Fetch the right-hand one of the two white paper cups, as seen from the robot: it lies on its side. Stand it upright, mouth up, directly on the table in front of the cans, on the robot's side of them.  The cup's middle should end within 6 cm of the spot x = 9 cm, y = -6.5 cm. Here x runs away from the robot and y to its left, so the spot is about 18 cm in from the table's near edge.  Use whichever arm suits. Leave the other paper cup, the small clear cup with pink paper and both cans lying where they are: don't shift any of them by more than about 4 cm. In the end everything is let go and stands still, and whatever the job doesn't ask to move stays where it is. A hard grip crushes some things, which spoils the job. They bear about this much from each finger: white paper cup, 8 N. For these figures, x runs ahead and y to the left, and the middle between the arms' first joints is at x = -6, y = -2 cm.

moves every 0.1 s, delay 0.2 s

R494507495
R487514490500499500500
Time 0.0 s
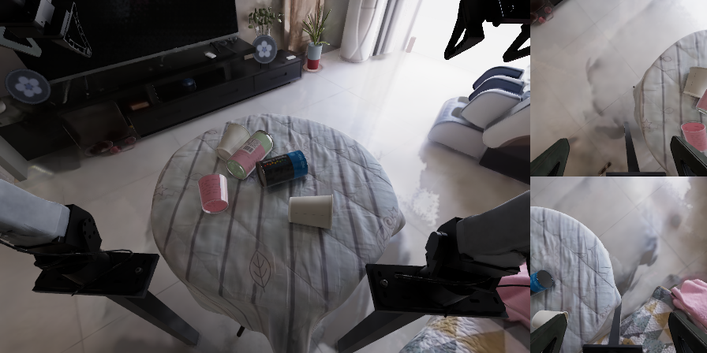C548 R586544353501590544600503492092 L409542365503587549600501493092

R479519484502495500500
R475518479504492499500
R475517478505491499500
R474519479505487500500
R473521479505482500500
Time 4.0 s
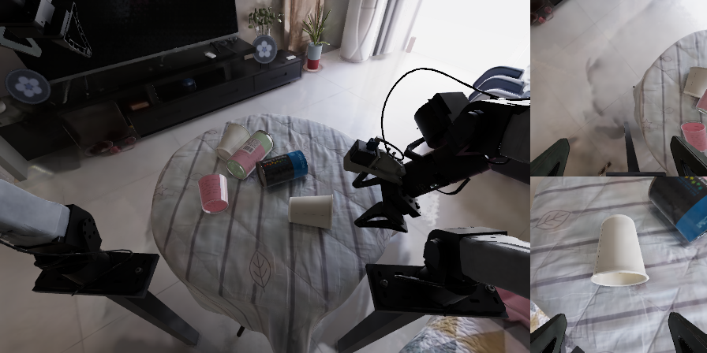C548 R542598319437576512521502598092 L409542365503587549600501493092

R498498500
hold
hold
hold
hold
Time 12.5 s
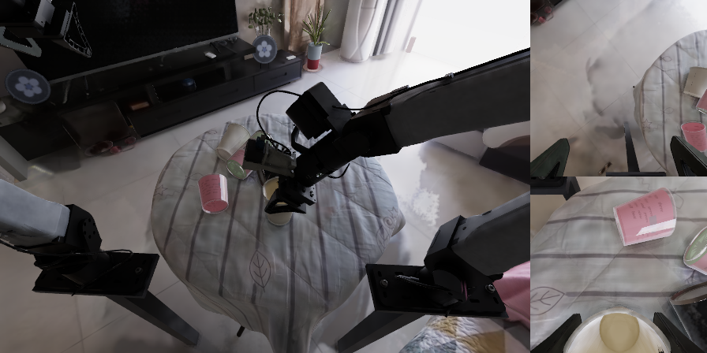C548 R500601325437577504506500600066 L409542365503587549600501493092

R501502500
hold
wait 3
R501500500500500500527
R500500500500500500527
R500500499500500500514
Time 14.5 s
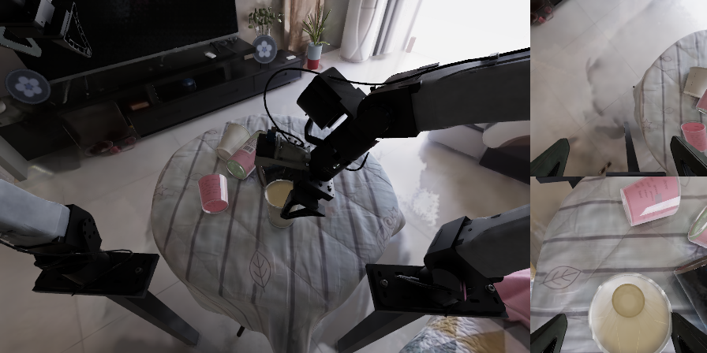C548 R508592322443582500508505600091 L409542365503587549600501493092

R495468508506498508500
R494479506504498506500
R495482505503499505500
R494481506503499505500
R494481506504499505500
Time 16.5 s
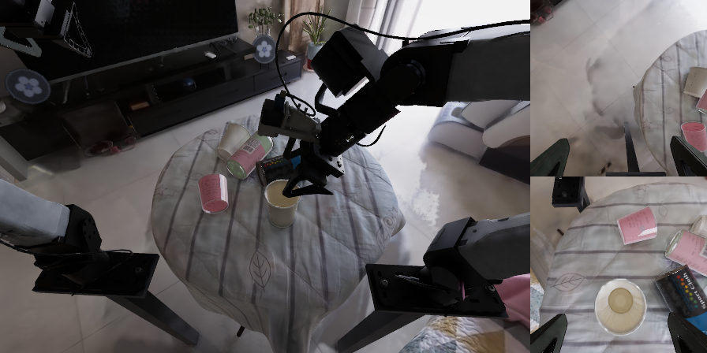C548 R508581324437578504507501600091 L409542365503587549600501493092

hold
hold
hold
hold
hold
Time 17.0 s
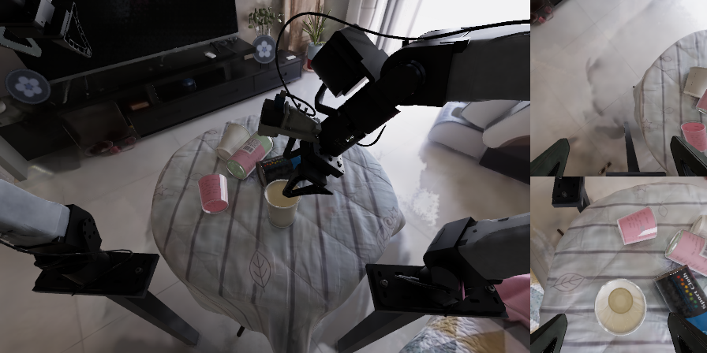C548 R508581324437578504507501600091 L409542365503587549600501493092

done
